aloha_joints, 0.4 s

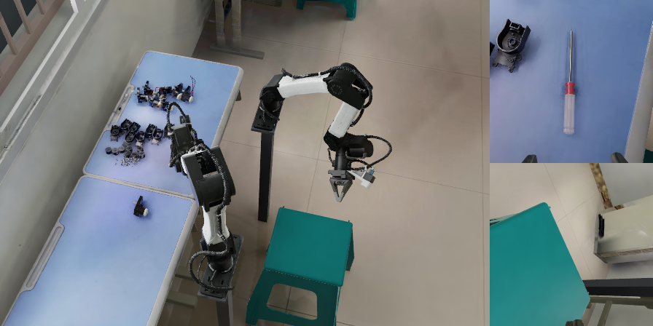R joints 165 146 45 47 57 -16, -301 -84 26, -10 89 -44, 38 44 81, 0. L joints -54 89 38 8 13 8, 199 -28 216, 24 -71 -66, -93 -35 4, 45. Camera -240 968 1605, 15 -57 -81, -97 -25 0
[-0.947, 1.554, 0.665, 0.142, 0.223, 0.148, 0.48, 2.882, 2.557, 0.791, 0.821, 0.990, -0.279, 0.00]

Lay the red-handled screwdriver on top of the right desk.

[-0.967, 1.437, 0.812, -0.144, 0.142, 0.114, 0.49, 2.882, 2.557, 0.791, 0.821, 0.990, -0.279, 0.00]
